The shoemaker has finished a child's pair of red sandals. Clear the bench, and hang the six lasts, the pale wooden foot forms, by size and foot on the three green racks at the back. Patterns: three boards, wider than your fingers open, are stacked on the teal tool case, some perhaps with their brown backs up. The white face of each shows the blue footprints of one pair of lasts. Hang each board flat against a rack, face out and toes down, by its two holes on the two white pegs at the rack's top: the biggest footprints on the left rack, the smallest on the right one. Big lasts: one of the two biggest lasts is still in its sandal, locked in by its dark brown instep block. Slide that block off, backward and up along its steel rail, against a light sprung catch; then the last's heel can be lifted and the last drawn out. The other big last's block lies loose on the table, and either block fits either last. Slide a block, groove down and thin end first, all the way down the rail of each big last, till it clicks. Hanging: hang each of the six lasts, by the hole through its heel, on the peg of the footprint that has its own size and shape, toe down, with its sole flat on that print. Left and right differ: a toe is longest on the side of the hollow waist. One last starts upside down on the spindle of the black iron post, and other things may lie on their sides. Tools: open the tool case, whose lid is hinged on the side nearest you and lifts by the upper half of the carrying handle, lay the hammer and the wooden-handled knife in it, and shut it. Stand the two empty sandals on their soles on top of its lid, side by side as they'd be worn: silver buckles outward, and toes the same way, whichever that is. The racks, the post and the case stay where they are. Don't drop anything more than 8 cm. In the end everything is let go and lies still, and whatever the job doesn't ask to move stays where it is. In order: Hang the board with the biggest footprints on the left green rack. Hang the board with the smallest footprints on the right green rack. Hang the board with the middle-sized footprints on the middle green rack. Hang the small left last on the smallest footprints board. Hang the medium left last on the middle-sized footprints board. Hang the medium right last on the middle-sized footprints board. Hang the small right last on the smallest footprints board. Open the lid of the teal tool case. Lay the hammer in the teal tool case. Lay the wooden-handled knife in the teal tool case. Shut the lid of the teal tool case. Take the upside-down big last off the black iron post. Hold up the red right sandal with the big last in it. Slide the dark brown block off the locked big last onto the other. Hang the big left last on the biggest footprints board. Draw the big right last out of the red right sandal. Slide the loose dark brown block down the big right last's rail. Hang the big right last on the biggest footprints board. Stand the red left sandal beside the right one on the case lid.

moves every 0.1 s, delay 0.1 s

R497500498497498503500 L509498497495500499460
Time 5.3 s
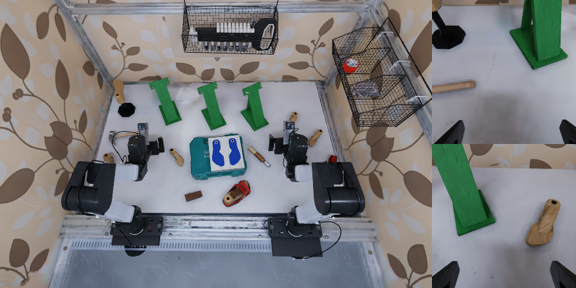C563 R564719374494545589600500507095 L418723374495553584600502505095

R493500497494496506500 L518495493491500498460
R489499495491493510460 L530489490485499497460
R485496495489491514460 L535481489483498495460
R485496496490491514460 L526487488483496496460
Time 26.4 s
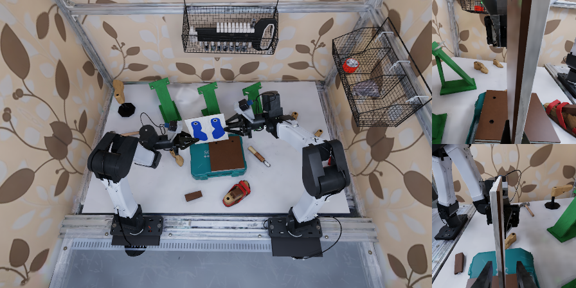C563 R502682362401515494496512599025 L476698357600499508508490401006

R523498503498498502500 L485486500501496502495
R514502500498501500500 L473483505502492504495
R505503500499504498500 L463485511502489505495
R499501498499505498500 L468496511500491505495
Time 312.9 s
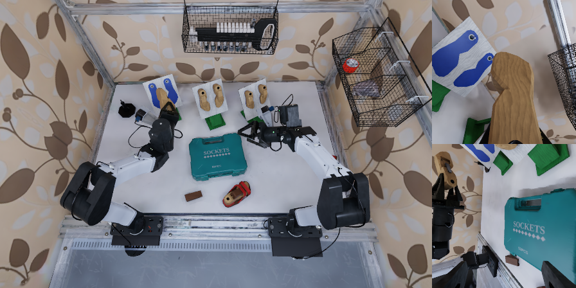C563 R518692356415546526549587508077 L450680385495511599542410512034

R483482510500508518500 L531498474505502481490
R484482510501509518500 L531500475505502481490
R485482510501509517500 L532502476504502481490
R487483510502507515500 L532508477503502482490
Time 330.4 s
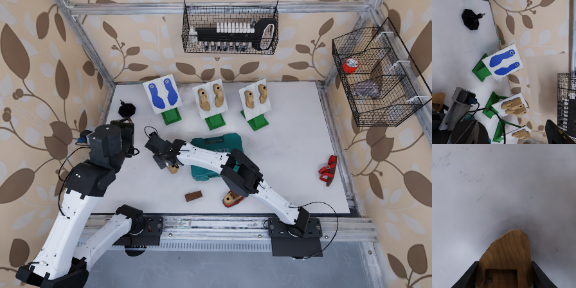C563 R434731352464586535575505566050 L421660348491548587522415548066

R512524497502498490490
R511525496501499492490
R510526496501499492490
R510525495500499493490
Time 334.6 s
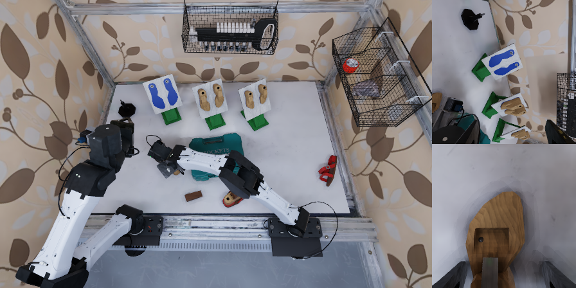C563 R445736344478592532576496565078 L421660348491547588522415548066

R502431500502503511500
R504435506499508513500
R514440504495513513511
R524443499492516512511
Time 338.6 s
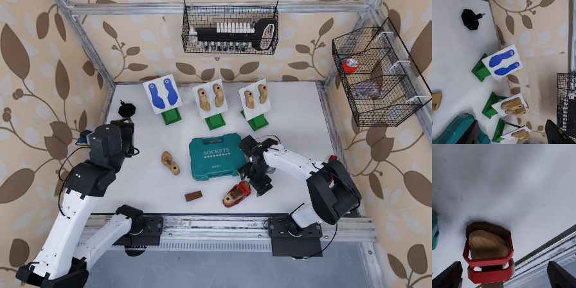C563 R527726315485596478561491421089 L421660348491547588522415548066

R491496510507502506500
R491495511507502506500
R492493511507501506500
R492491511507501506500
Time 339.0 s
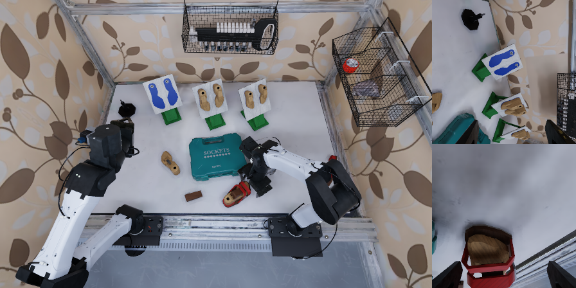C563 R527728315484596478559492420089 L421660348491547588522415548066

R492491511507501505500
R492490510506501505500
R493490510506500505500
R493490509506500505500
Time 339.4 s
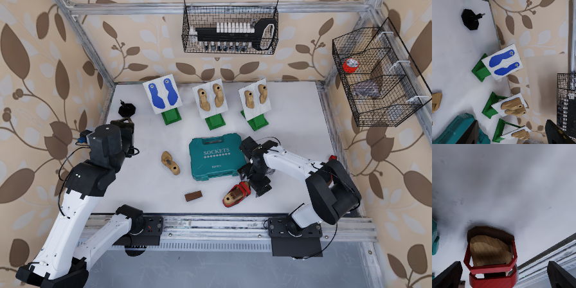C563 R527728315483596480559494420089 L421660348491547588522415548066

R494491508505500504500
R496493506504500503500
R497496504
R498497503
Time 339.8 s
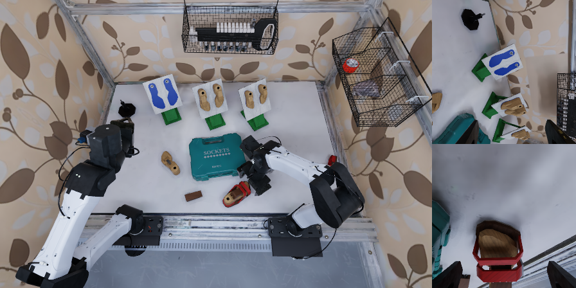C563 R526726317480597483559498419089 L421660348491547588522415548066

R499498503
R499498502
hold
hold
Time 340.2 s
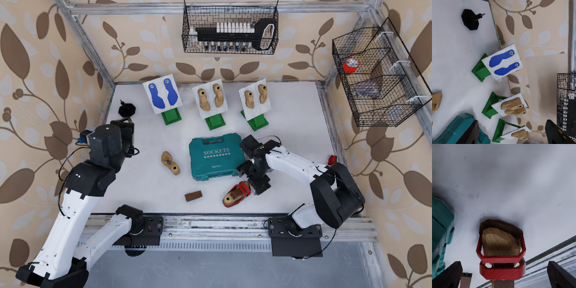C563 R525726317479597484559500419089 L421660348491547588522415548066

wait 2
R498507499
R496514498
R495519497
R497523493
R499524492497501498500
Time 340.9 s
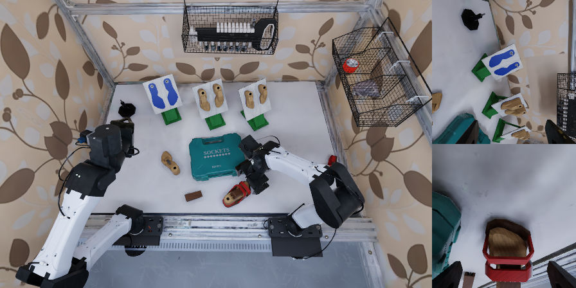C563 R523728318478597486560502420089 L421660348491547588522415548066

R500519493497501498500
R500516494498501498500
R500516493498500498500
R500518492497500497500
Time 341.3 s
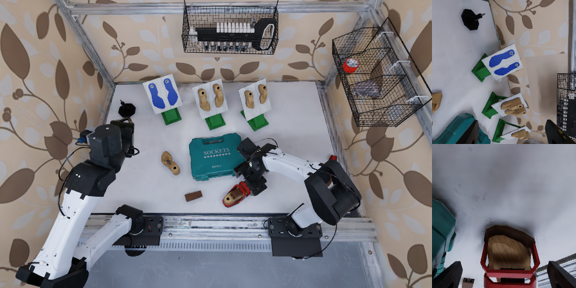C563 R522731318477596487559503420089 L421660348491547588522415548066

R501519492496500497500
R502518492497501497500
R503515493498501498500
R503513495
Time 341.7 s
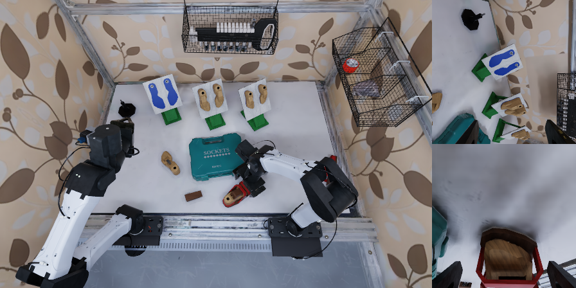C563 R521733317477596485560502420089 L421660348491547588522415548066

R503511496499501497500
R504510497499501497500
R504510497499501497500
R504510497498500497500
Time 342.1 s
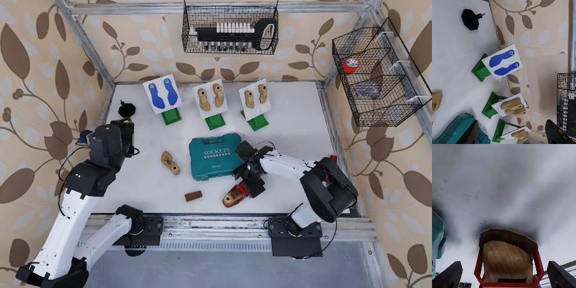C563 R521733317477596485559502419089 L421660348491547588522415548066

R504509497
R504507498
R503504500
R503503502
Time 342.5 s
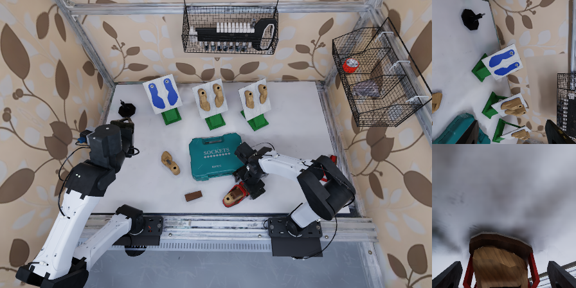C563 R521735315478596482560499420089 L421660348491547588522415548066

R502502502
R502502502
R502501501
R502501501
R502501501501500499460
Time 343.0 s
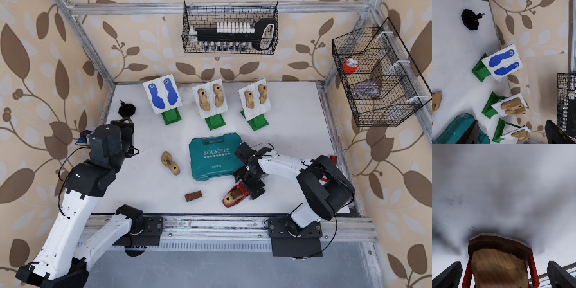C563 R521735315479596482560498420089 L421660348491547588522415548066

R502501501501500499460
R502500499500500499460
R501499499500500500460
R501499499500500500460
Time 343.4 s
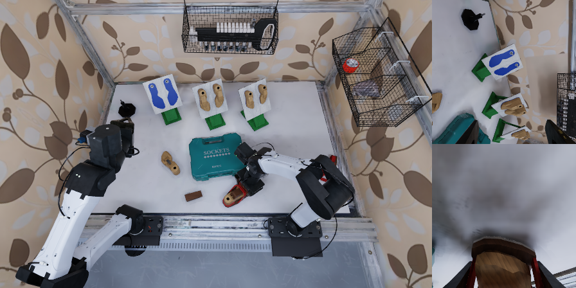C563 R521736316479596484559500420061 L421660348491547588522415548066

R501499499500500500460
R501499498
R501499499
R501499499
hold
R501499498
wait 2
